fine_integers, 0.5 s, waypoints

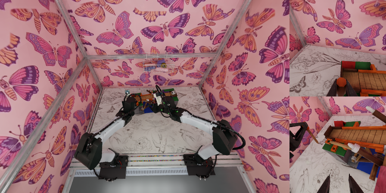R 346 26 212, 57 70 -43, 55 -71 -44, 29. L 404 200 243, 95 16 -28, 16 -99 -1, 13. Camera -121 73 886, 64 0 -77, -2 -100 -1
34614,2631,21156,-21573,-4139,-10581,2912,40372,19999,24349,-24234,-1927,-18178,1300

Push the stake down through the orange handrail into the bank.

34616,2634,21163,-21571,-4139,-10583,3050,40002,16394,27412,-22539,-1958,-21055,0
